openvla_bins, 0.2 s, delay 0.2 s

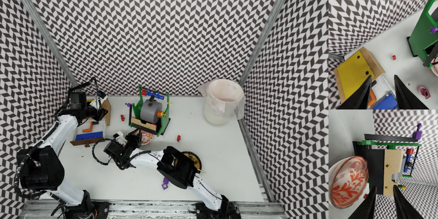R -136 124 874, 31 -62 72, 1 -75 -66, 35. L -347 3 902, 22 -9 97, 86 50 -15, 48. Camera 887, -1 -63 -78

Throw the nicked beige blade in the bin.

128 128 128 128 128 128 96 117 139 127 112 131 153 128
